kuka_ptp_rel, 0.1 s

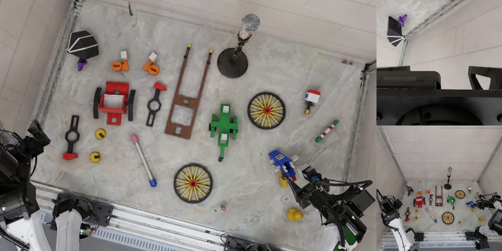R joints -35 84 56 -53 -49 -77, 291 -353 142, 50 57 -65, -73 68 3, 49. L joints 37 46 53 -44 1 -10, 217 465 267, 65 47 -60, -66 74 -14, 90. Camera 236 -15 1139, 13 3 -99, 24 -97 0

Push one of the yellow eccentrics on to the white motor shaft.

R: PTP_REL {A1 4.97, A2 1.65, A3 4.36, A4 -2.12, A5 6.55, A6 4.43}
